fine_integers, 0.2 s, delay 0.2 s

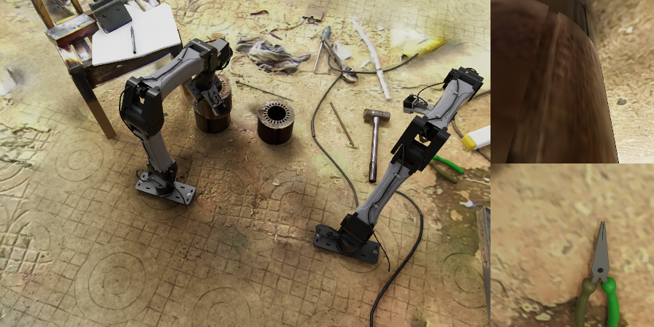R 398 -471 154, 1 -1 -100, 91 -42 2, 58. L 294 278 180, 17 26 -95, -85 53 -1, 38. Camera -460 -131 1135, 49 16 -86, 32 -95 0
39828,-47107,15352,26352,16820,92,5809,29350,27846,17963,-13817,24955,2045,3840

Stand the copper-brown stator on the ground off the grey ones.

39828,-47107,15351,26352,16821,92,5694,28246,24628,18631,-16257,23982,1675,0
